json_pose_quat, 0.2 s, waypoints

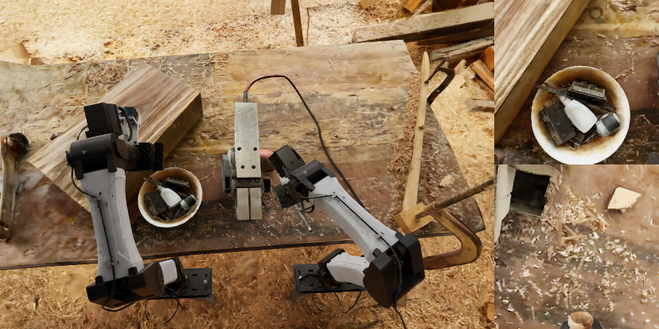R 222 -123 130, 24 -1 -97, 35 -93 9, 14. L 273 272 297, 45 -1 -89, -1 -100 1, 95. Camera -105 10 971, 46 -1 -89, -4 -100 -1
{"right": {"position": [0.222, -0.123, 0.130], "rotation": [0.026, 0.976, 0.185, 0.116], "gripper": 0.014}, "left": {"position": [0.273, 0.272, 0.297], "rotation": [0.004, 0.973, -0.004, 0.231], "gripper": 0.095}}

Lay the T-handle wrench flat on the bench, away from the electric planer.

{"right": {"position": [0.240, -0.147, 0.128], "rotation": [0.030, 0.979, 0.145, 0.143], "gripper": 0.000}}
